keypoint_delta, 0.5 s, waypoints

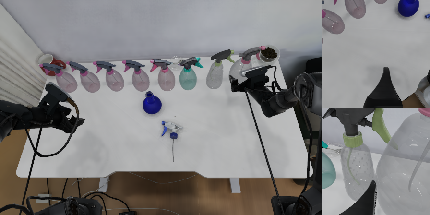R 264 726 520, -24 39 89, 97 -1 26, 82. L -340 579 287, 25 88 41, 81 5 -59, 54. Camera 850, -8 88 47, 100 10 0

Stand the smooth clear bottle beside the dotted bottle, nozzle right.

R518549534546503512468505488 L480503489509493512496496508
